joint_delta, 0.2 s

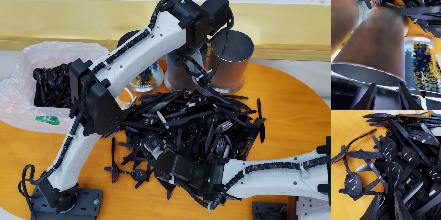R joints 80 93 39 3 18 21, 119 51 51, 41 54 -73, 79 -61 -1, 24. L joints -45 135 140 -80 -27 102, 412 11 185, 49 16 -86, -56 82 -16, 35. Camera -67 0 729, 46 7 -88, 8 -100 -3

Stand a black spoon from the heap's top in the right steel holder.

R491499479513484490499 L523377379522561324494
